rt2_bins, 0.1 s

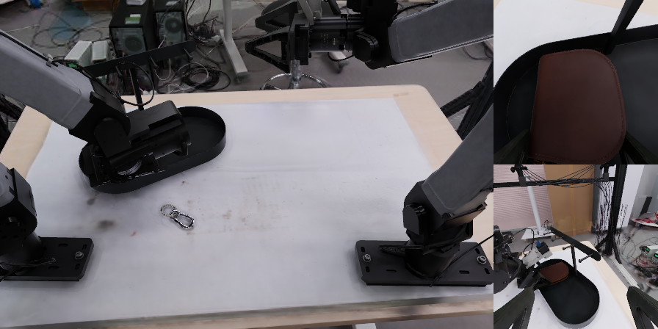R 287 -51 245, 18 98 -11, 98 -19 -3, 92. L 193 187 36, 64 23 -74, 34 -94 -1, 84. Camera -326 -36 550, 71 0 -71, 1 -100 1

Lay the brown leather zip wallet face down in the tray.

0 128 128 128 128 128 128 0 128 128 128 128 128 128 76
